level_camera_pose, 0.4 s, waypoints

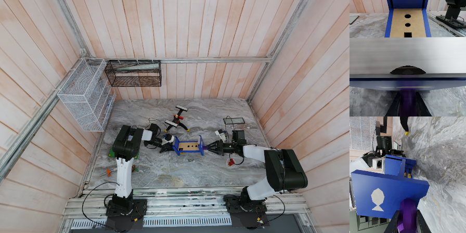R 193 792 402, -92 35 19, 37 92 9, 22. L -1 859 434, 93 31 -19, -18 -4 -98, 19. Camera 880, 0 78 63, 100 0 0
R548698351408535519537592509022 L500715359593531481482496402019

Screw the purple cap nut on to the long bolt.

R548699349408535518534594493007 L500715359593532482481499402006
